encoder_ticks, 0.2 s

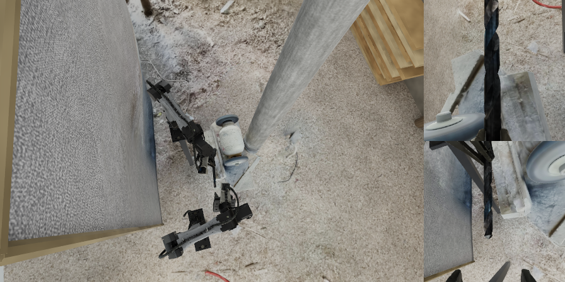R joints 10 63 61 -81 -42 -64, 148 -169 1445, -3 68 -74, 97 -17 -20, 45. L joints -65 74 50 -26 0 47, 151 -9 1385, 29 -59 -76, -85 20 -48, 12. Camera 85 -245 2701, 7 27 -96, 97 -24 0
2160,2763,2738,1124,1565,1323,45,1311,2887,2621,1754,2043,2578,12

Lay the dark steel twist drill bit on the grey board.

2166,2762,2733,1132,1565,1332,45,1308,2883,2633,1782,2023,2570,0
